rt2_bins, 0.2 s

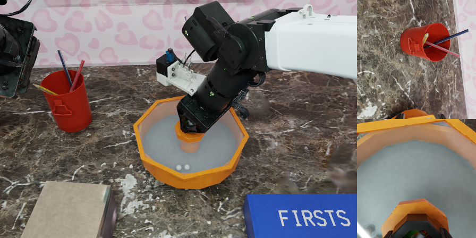R 364 -33 124, 28 32 -90, 75 -66 0, 39. L 342 233 265, 62 10 -78, 78 -24 58, 27. Camera -56 19 543, 71 -4 -70, -6 -100 0

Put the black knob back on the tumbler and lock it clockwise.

0 126 127 127 127 129 87 185 128 128 128 128 128 128 180
